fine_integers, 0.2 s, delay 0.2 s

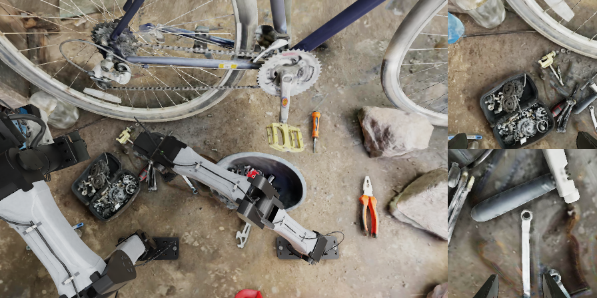R 254 170 76, 11 8 -99, 59 -81 0, 39. L 243 405 306, 46 17 -87, 36 -93 0, 92. Camera 50 19 910, 31 -1 -95, -1 -100 1
25446,16974,7563,-29403,-9602,-1938,3921,24270,40542,30570,-29042,-5369,-7621,9220

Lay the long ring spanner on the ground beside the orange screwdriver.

26508,16975,2989,-29530,-9959,-1631,3954,24258,40526,30588,-29031,-5360,-7625,9220
